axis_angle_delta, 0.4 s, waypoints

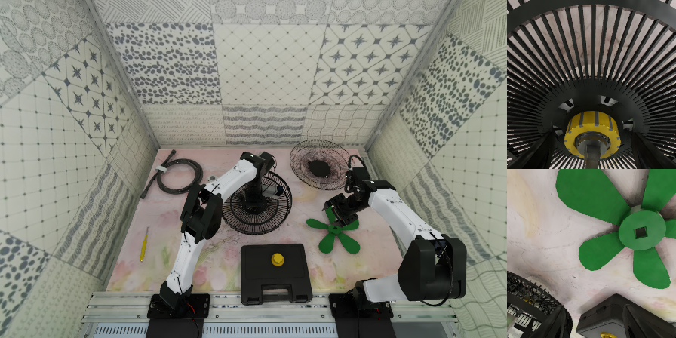R 277 -233 118, 13 34 -93, -83 -47 -29, 54. L 368 54 77, 1 0 -100, -100 -1 -1, 74. Camera -109 61 875, 63 -1 -78, 0 -100 1

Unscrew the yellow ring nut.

right position: -0.3 16.0 2.1; rotation: -0.48 -0.30 0.82 21.9; gripper: 5.3
left position: -0.1 0.0 0.2; rotation: 0.14 0.99 -0.02 0.3; gripper: 7.5
